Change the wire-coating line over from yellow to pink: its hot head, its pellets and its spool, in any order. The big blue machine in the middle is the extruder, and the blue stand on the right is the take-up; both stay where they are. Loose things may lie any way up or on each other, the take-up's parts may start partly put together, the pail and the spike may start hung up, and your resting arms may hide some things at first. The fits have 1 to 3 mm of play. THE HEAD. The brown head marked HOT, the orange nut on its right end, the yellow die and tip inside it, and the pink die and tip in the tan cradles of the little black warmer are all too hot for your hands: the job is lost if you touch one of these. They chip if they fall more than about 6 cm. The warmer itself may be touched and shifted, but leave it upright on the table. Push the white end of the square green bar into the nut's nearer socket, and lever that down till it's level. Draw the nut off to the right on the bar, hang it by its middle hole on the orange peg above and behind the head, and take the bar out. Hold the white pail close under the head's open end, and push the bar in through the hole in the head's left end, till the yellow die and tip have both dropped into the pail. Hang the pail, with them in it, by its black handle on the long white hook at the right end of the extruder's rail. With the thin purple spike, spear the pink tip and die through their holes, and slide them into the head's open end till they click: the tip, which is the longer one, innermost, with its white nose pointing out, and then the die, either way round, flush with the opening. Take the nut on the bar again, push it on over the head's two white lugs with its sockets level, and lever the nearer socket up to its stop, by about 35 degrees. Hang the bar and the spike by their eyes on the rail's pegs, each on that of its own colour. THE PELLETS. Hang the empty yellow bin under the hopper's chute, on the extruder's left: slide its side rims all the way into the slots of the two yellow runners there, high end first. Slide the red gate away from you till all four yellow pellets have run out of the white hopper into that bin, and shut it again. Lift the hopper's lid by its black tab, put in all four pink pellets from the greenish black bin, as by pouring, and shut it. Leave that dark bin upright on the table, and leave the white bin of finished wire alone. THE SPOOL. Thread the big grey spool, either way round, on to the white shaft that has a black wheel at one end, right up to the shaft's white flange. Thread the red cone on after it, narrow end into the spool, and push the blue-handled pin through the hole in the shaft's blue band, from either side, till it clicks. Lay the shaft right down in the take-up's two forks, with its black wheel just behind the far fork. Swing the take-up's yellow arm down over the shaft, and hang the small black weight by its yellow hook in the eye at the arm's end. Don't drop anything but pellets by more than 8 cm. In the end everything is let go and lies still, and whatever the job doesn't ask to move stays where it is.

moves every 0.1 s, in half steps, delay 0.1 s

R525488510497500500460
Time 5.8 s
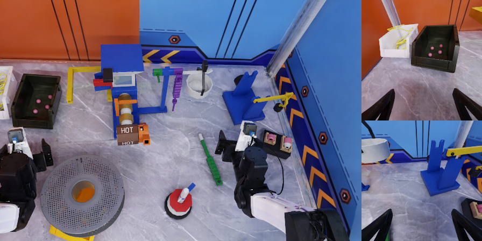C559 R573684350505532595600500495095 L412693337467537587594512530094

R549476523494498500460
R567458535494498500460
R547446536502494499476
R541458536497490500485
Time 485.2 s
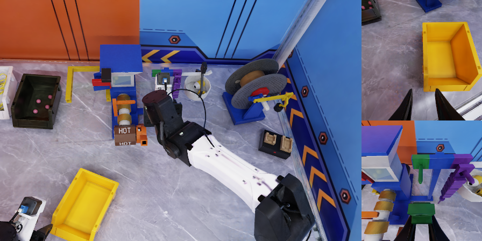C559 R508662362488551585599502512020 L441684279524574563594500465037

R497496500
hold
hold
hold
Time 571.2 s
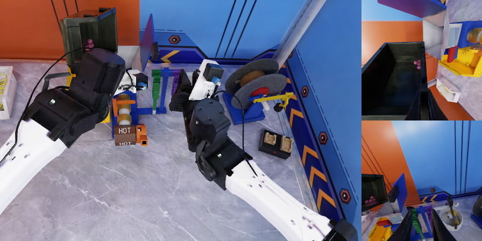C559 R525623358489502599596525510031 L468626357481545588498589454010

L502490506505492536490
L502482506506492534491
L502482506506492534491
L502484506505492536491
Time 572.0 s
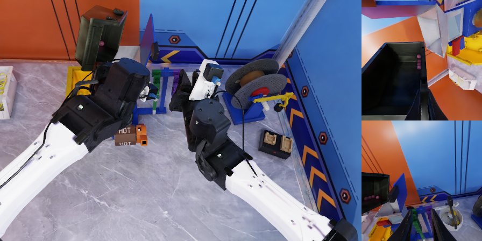C559 R525623358489502599596525510031 L473624357470534589472586458010

L497520503498492534491
L500520503496492535491
L503516503497492537491
L506510500499492538491
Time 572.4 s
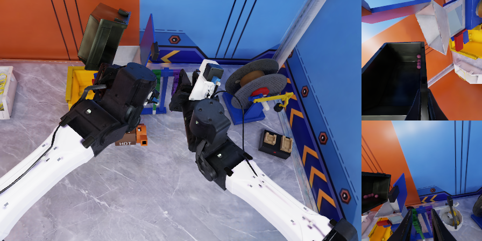C559 R525623358489502599596525510031 L474624357465528589461582459010

L506510500497492539490
L501510502498490531491
L495514504497490521491
L491516502496492517491
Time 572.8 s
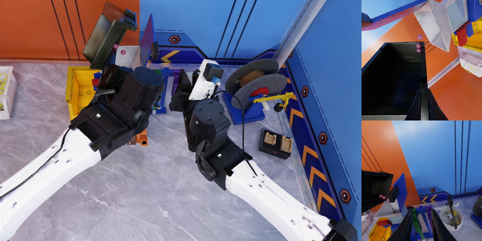C559 R525623358489502599596525510031 L476623357462523590452578459010

L493518501495492512491
L493520501496494511491
L494520502495494510491
L496520501495496510491
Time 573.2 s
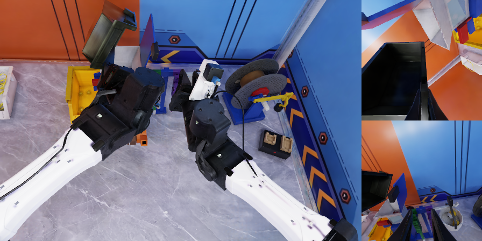C559 R525623358489502599596525510031 L475624357460522589450576459010

L498512501497496505491
L497506500
L497504500
hold
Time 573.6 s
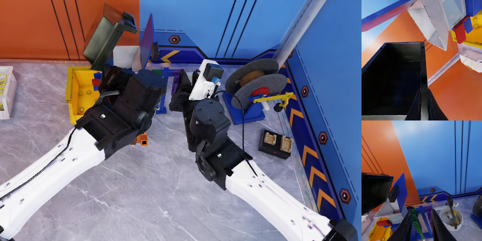C559 R525623358489502599596525510031 L475625358458522588449575457010

hold
hold
hold
hold
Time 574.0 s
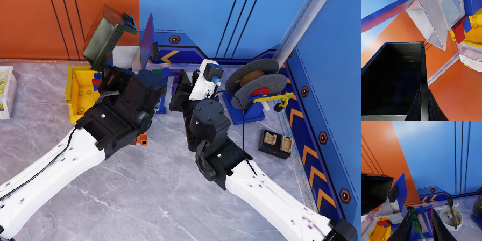C559 R525623358489502599596525510031 L475626357458522588449574457010

hold
hold
L492492499501500489491
L483486502500500479491
L477480501501500470491
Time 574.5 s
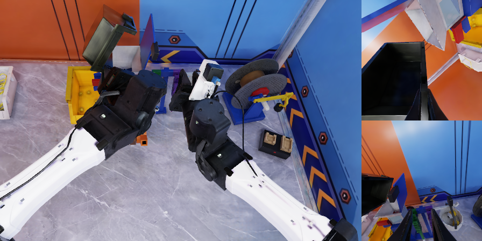C559 R525623358489502599596525510031 L474626357457523587450574456010

L474474504503502463491
L469474498502504456491
L468472491502506448491
L471466485503506442491
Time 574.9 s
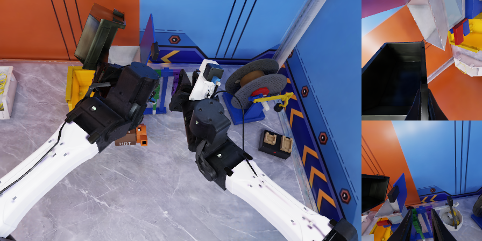C559 R525623358489502599596525510031 L470627359460531586463580454010

L471456482506506437491
L474456483507506435491
L476464484506508437491
L480470486503508436491
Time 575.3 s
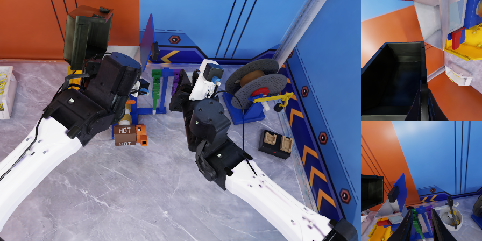C559 R525623358489502599596525510031 L465625358468540586485587454010

L485474486503508436491
L488472486502508438491
L490466485503510436491
L490462485504510438491
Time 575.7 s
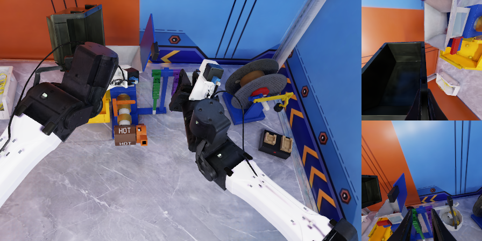C559 R525623358489502599596525510031 L461625358479549585509587452010

L491454484506510437491
L485468489511504440491
L480486496517498443491
L473502499521494445491
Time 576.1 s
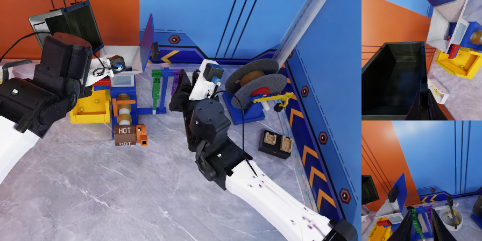C559 R525623358489502599596525510031 L455625357489552585532582453010

L472500508525490444491
L473492515528490441491
L475482517533490440491
L475482517533490440491
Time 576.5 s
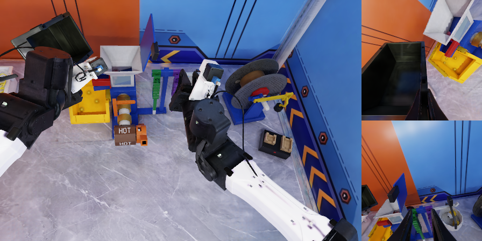C559 R525623358489502599596525510031 L448635358491553584554574459010

L475482517533490440491
L476482518533490440491
L476482518534490441491
L478482517532490443491
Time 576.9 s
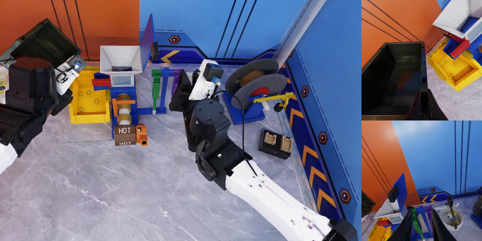C559 R525623358489502599596525510031 L440643359493551586574560471010

L478482517532492443491
L476482518532492443491
L476486518531492444491
L477492520529490445491
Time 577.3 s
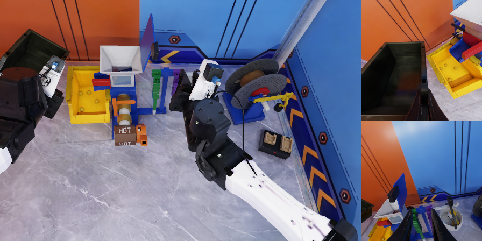C559 R525623358489502599596525510031 L433651361494549587589541483010

L478496524528490447491
L477506525528490447491
L475520529524490448491
L477538528522492452491
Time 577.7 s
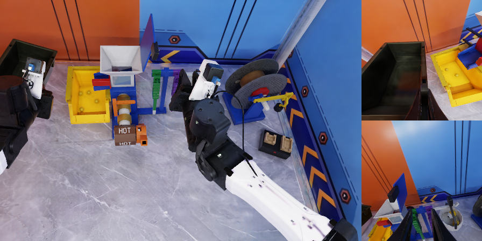C559 R525623358489502599596525510031 L426657363495545589598519496010

L481544524520494456491
L496546520522500470491
L507544518522506483491
L514540517523508490491
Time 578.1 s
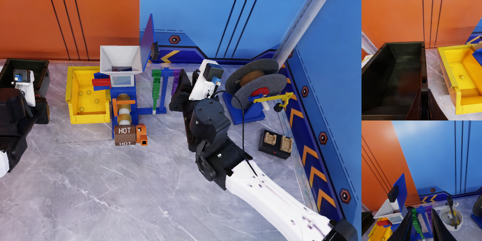C559 R525623358489502599596525510031 L422674364495546588600502504010

L516536515523510496491
L516524515523510499491
L516512515523510502491
L516500515523510502491
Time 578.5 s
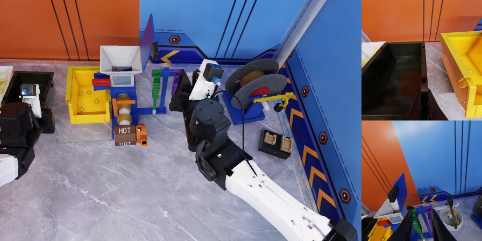C559 R525623358489502599596525510031 L422685364495546589600501505010

L513490515523510502491
L513490512520510501491
L515490511518510503491
L515492508515510503491
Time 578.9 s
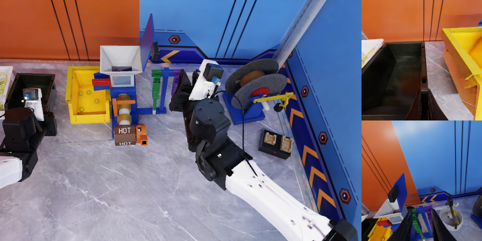C559 R525623358489502599596525510031 L422687364495543590600501505010

L514494507515510503491
L514494507514510504491
L517494507514510504491
L517492507514510504491
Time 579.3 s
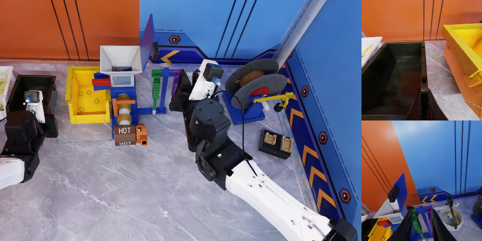C559 R525623358489502599596525510031 L422690365495542591600501505010

L515488505513510502491
L514486504511510504491
L514486504510510502491
L513486502510510502491
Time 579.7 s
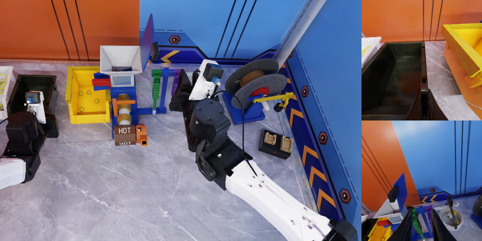C559 R525623358489502599596525510031 L423690365495541591600501505010

L513486502510510502491
L515486503510510502491
L513486502508508503491
L510486505508508503491
L508488503505506503491
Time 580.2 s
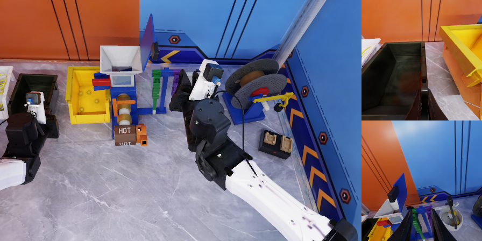C559 R525623358489502599596525510031 L424689365497539592600502502010

L505494503
L503498500
hold
hold
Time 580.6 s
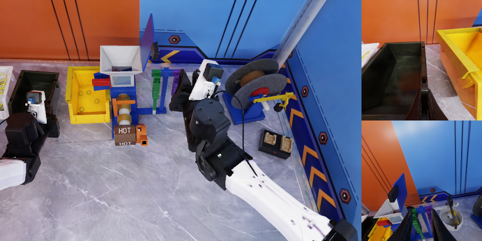C559 R525623358489502599596525510031 L424688366499537593600503500010

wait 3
L499508498
L499514498
L499516498
L500518500
L500518500
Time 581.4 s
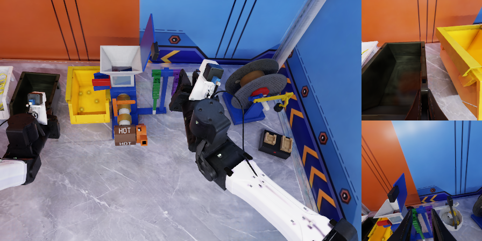C559 R525623358489502599596525510031 L424691365499538592600503500010

L500512500
L500514500
L500516500
L500516500
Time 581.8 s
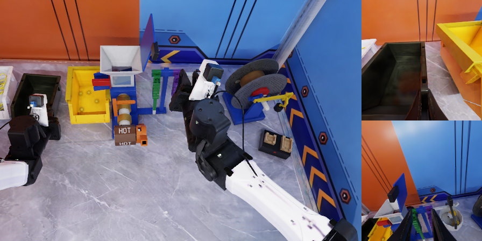C559 R525623358489502599596525510031 L425692365499537593600503500010

L499522498
L500526497
L499528496
L499526496
